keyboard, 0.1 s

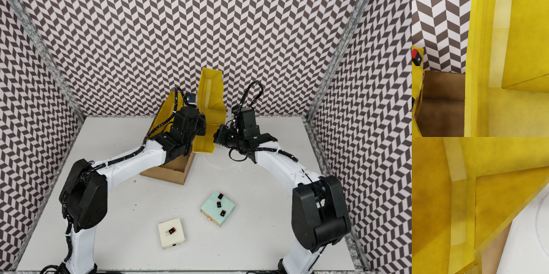R 37 664 562, -52 59 62, 79 61 9, 3. L -37 621 623, 19 33 93, 98 -7 -18, 43. Camera 870, 0 77 64, 100 0 0

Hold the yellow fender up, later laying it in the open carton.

R> x3
